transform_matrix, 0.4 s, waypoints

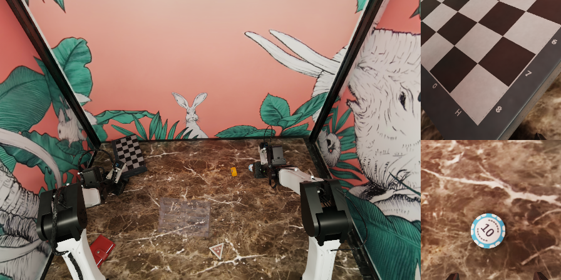R 508 -242 63, 64 15 -75, 13 -99 -8, 55. L 506 395 20, 78 -17 -60, -38 -89 -25, 56. Camera -91 -18 893, 69 0 -73, -2 -100 -2
right matrix: 0.757 0.131 0.640 0.508 0.045 -0.988 0.149 -0.242 0.652 -0.084 -0.754 0.063; gripper: 0.055
left matrix: 0.492 -0.383 0.782 0.506 -0.421 -0.891 -0.171 0.395 0.762 -0.245 -0.599 0.020; gripper: 0.056

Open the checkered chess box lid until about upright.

right gripper: 0.054
left matrix: 0.492 -0.367 0.789 0.527 -0.454 -0.882 -0.128 0.396 0.743 -0.295 -0.601 0.015; gripper: 0.050
